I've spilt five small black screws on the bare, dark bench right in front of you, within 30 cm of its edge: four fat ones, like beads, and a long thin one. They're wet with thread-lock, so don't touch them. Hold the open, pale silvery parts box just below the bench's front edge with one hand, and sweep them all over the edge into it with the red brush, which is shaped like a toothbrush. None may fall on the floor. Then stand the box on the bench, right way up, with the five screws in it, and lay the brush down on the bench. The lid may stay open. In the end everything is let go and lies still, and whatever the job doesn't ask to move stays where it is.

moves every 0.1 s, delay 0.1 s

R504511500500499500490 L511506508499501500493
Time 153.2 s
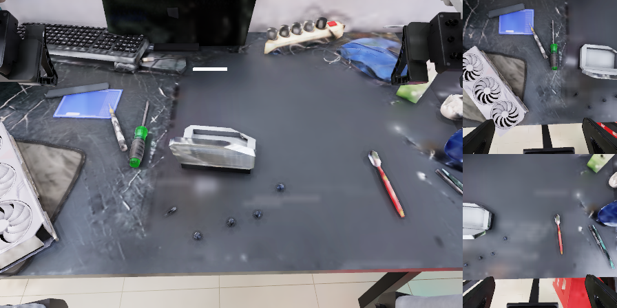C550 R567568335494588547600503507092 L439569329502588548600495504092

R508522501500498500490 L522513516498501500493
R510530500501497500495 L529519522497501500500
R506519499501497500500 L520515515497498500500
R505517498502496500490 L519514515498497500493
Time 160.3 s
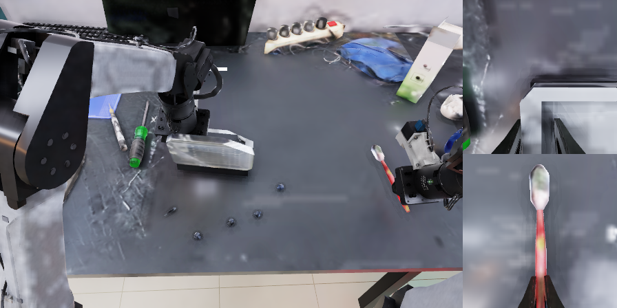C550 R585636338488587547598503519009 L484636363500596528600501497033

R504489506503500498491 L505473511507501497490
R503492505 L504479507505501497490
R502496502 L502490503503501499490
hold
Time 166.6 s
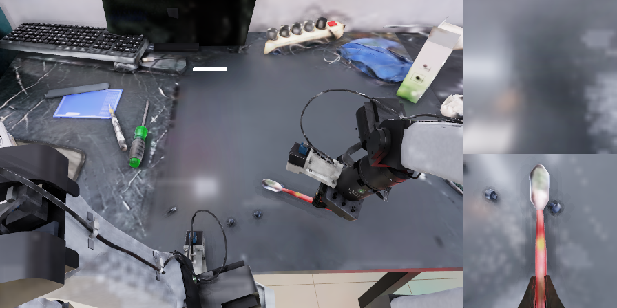C550 R544636329463591518540498592009 L493661290500594535600498506033

R492514483496500501491 L500496514
R494513484496500501491 L501496511
R495511487496500501491 L502496509
R496510489497500500491 L503497508
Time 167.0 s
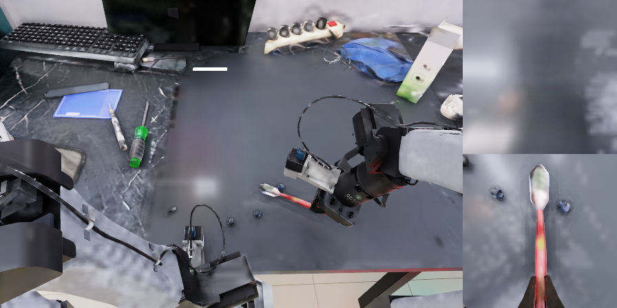C550 R543637327462591518540499592009 L493660291500594535600499505033

R496510489497501500491 L503497507
R496510489497501500491 L502497507
R497510489496500500491 L503497507
R498508492497500500491 L503498506
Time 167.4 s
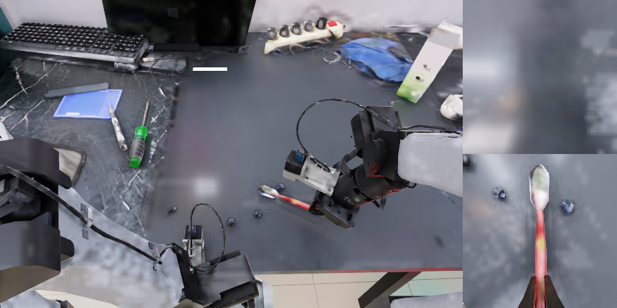C550 R542638325462591517540499592009 L493660292499594535600499506033

R499505495 L502499505
R499504496 L499500503
R500502498 L498501502
L498501501
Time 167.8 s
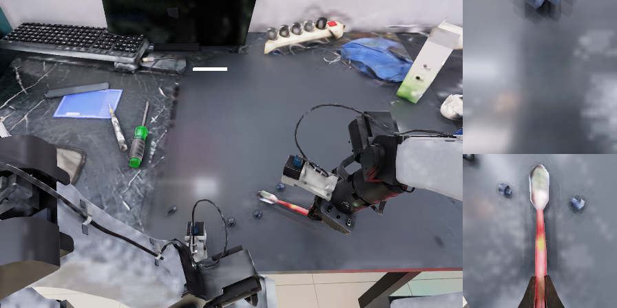C550 R542639324462591516540501592009 L494659293500593536600498506033

L498501501
L498501500
L498501500
hold
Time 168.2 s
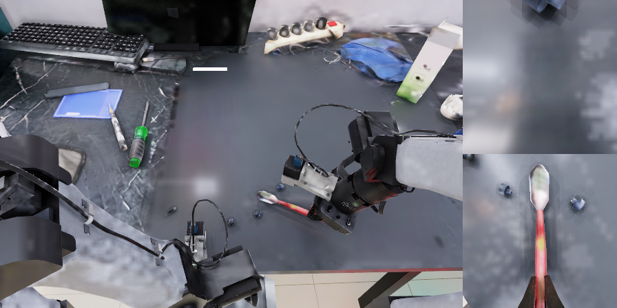C550 R542639324462591516540501592009 L494660293499593536600499507033

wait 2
R497507488500504500506
R493513476500507500500
R487510466499504500500
R484504463499500500500
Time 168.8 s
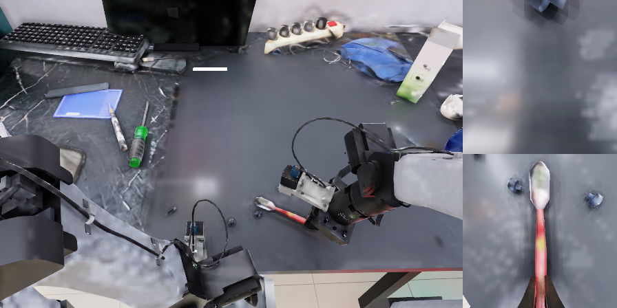C550 R540642319462591517541500591010 L494660293499593536600499507033

R488501473
R488500472499494499500
R486501468499489499500
R489501471499489500500
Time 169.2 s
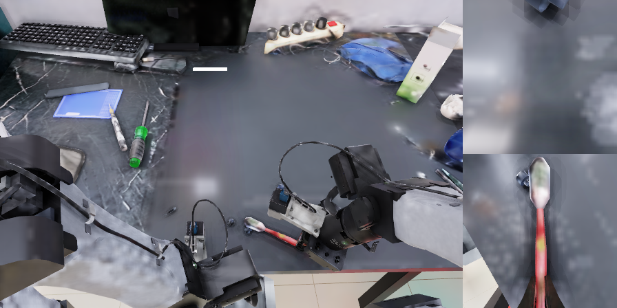C550 R534643307461591513533501594010 L494660293499593536600499507033

R491501471499488500500
R491501467499486500500
R490501462499487500500
R491501462500491500500
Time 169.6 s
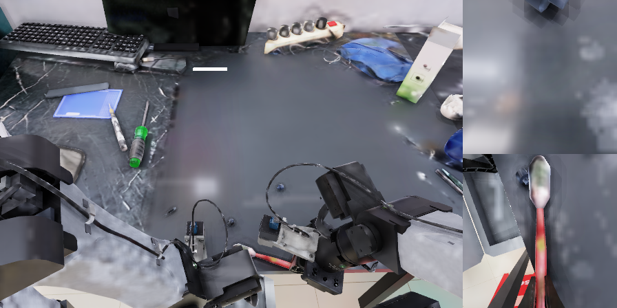C550 R531643299459591508521501598010 L494660293499593536600499507033

R496480481500497500500
R501460500
R508461526502508501500
R512470543506512503500
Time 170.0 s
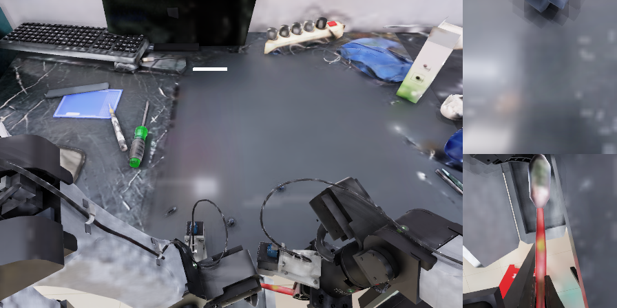C550 R531636292460592505518503598010 L494660293499593536600499507033

R519486539503511502500
R519489537503510502500
R518487542505509502500
R517485543506509502500
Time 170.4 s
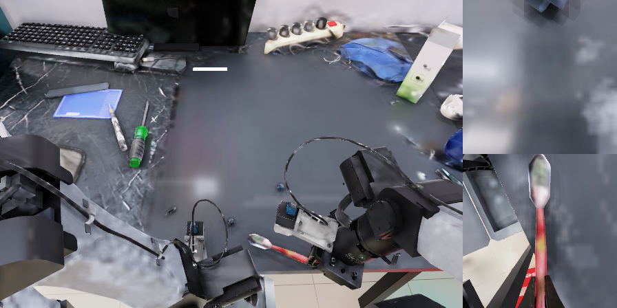C550 R538636302463592509534504594010 L494660293499593536600499507033

R518486544505510502500
R519487545505512502500
R519487544505512502500
R519486544505513502500
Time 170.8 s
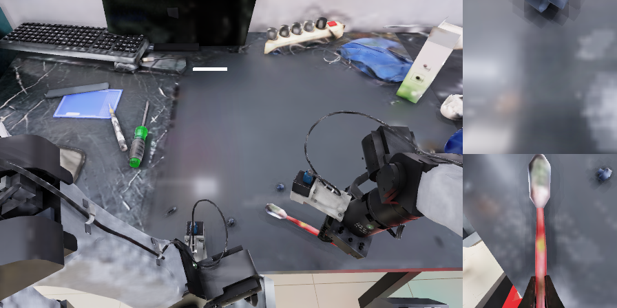C550 R545635313465592515547504588010 L494660293499593536600499507033

R520486545504514502500
R520487545504515502500
R519494543503514501500
R518499538503513501500
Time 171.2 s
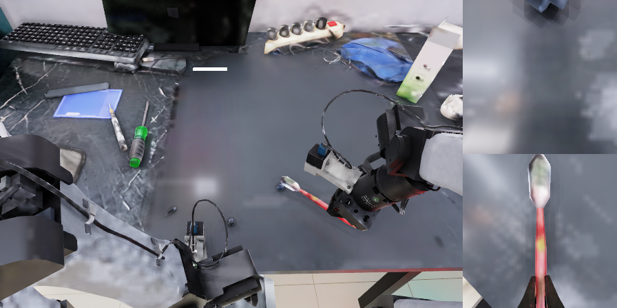C550 R552635327467592522560502580010 L494660293499593536600499507033

R516502532502511501500
R514499525502509500500
R506497515502506500500
R501497508503504500500
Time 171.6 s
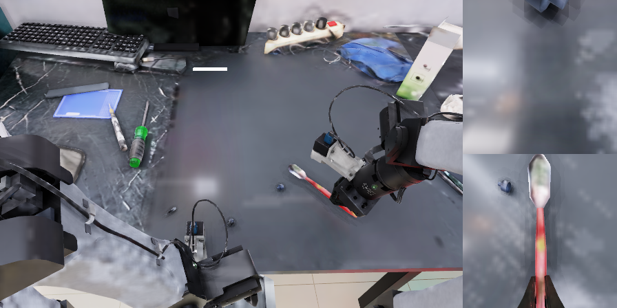C550 R554638332468592524566504575010 L494660293499593536600499507033

R498498503503503500500
R497500498
R495501495
R495499497
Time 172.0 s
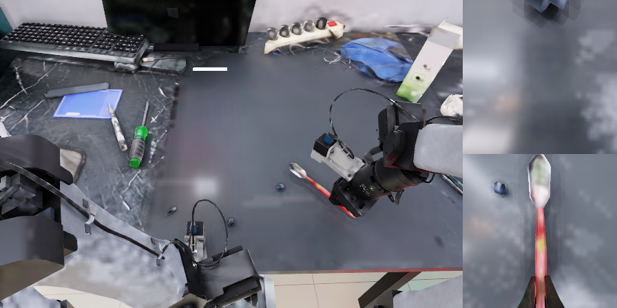C550 R554639332469591525568503573010 L494660293499593536600499507033

R495499497
R495499497
R497498499
R499496501
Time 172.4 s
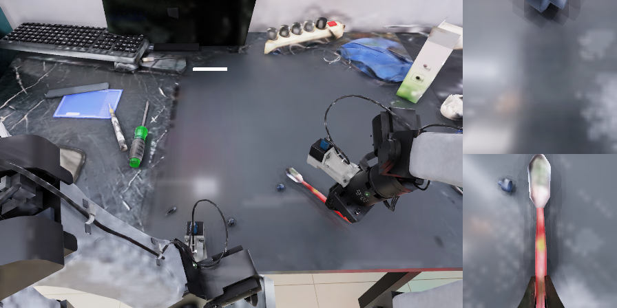C550 R552640331469591525568503573010 L494660293499593536600499507033

R500495502
R500495502
R500495502
R500495502
